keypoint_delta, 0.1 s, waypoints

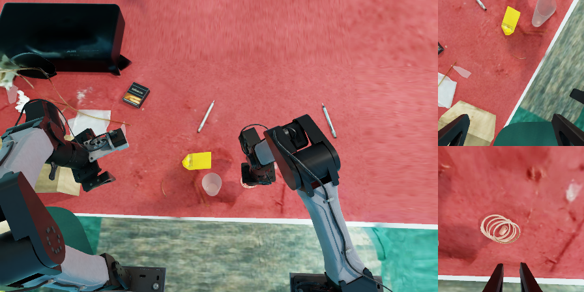R 123 1032 265, 2 100 -2, 100 -2 4, 20. L -289 773 242, 30 94 14, 43 0 -90, 91. Camera 1105, 0 94 35, 100 0 0

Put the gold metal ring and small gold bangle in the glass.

R509510507504500500494500506 L478492495496503498480504500
